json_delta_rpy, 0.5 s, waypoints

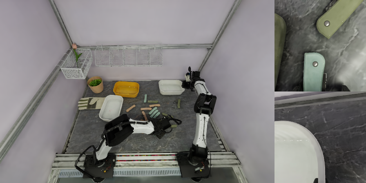R 624 -401 56, 58 17 -79, -2 -98 -22, 6. L 188 -109 14, 27 -31 -91, -77 -64 -1, 47. Camera -124 70 875, 64 -1 -77, -2 -100 1

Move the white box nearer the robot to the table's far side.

{"right": {"position": {"x": 1.1, "y": 1.9, "z": -3.3}, "rotation": {"roll": 0.6, "pitch": -0.1, "yaw": -0.2}, "grip": 0.00}, "left": {"position": {"x": 5.2, "y": 0.6, "z": -4.1}, "rotation": {"roll": 0.0, "pitch": -0.2, "yaw": -0.1}, "grip": 0.49}}
